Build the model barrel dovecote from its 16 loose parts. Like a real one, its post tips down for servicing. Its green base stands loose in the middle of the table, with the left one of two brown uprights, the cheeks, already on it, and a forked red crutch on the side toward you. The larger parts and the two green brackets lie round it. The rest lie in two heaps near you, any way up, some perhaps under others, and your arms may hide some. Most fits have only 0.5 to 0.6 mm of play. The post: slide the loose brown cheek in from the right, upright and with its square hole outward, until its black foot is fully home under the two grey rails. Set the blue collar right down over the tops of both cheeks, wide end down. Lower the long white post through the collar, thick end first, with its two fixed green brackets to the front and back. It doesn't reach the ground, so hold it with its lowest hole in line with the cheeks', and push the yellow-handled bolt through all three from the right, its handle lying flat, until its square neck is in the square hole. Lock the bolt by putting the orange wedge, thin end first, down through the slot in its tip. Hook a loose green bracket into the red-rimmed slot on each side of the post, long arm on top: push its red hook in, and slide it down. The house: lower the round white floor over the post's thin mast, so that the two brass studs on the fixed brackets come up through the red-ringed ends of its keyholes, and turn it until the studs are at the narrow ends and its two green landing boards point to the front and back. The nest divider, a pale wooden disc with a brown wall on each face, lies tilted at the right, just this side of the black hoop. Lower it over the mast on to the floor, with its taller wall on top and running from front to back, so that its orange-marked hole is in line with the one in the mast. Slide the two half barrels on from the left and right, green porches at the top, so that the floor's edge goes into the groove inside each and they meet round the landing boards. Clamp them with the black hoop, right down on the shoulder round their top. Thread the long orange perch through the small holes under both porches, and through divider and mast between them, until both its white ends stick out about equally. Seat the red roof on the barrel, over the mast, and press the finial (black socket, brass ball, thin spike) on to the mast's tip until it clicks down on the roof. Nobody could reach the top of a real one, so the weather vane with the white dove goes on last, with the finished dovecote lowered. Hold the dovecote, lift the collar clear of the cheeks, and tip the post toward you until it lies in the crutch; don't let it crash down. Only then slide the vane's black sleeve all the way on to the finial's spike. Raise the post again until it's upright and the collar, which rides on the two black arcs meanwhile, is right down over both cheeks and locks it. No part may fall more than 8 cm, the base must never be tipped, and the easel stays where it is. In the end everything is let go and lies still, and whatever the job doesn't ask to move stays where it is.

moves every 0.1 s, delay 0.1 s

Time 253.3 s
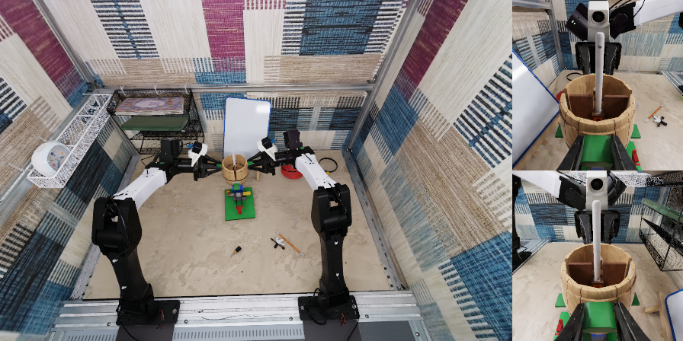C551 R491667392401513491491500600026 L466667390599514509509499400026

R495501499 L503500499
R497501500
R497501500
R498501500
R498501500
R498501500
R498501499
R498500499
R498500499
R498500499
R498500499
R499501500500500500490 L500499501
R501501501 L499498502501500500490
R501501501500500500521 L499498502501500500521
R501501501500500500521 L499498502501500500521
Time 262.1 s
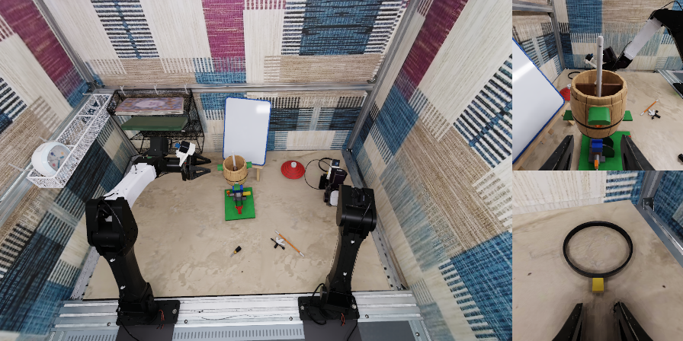C551 R589724420518551584598500479028 L456665389599514508509499400045

R503501517
R502503515
R502505512
R501506508
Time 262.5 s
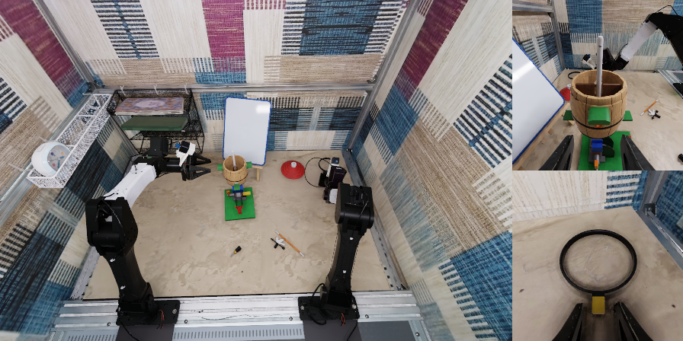C551 R590724425518548586598500479028 L456665389599514508509499400045

R501508506
R500508503
R500507501
R500508499497500500500
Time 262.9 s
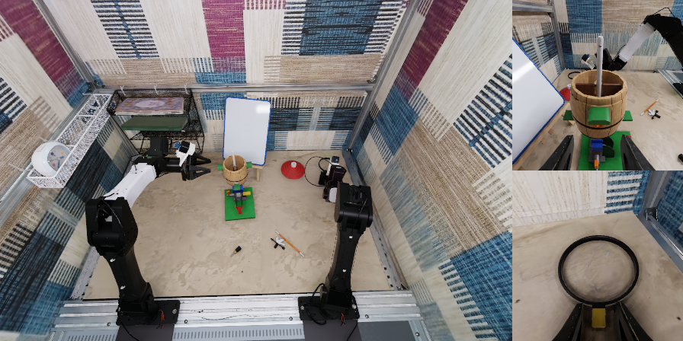C551 R590724427518546587598500479028 L456665389599514508509499400045

R500508499497500500500
R500508499497500500472
R499508499497500500472
R500508498496500500490
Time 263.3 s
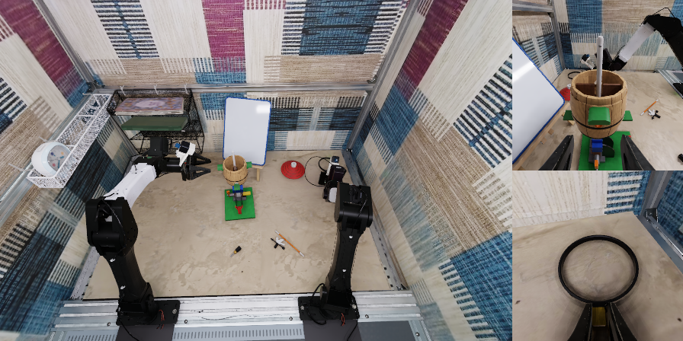C551 R590724427518546587598500479011 L456665389599514508509499400045

R500508498496500500490
R500508497496500500490
R499499497497500500490
R498491496497500500490
